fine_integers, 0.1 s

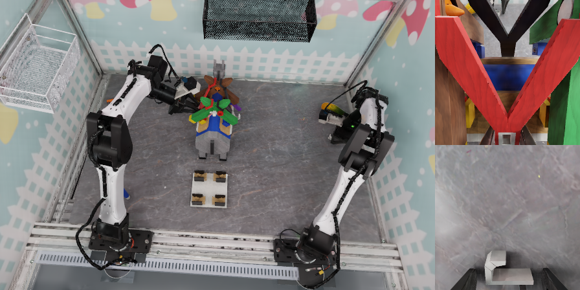R 455 -476 16, 7 14 -99, 90 -43 0, 59. L 429 83 187, -3 -86 -51, -100 4 -1, 21. Camera -145 -12 944, 49 2 -87, 6 -100 1
45518,-47585,1554,-25792,-16304,-2137,5883,42902,8311,18726,15532,-16225,8903,2111

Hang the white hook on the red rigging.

45519,-47585,1633,-25792,-16300,-2138,1632,42917,8317,18747,15538,-16233,8905,0
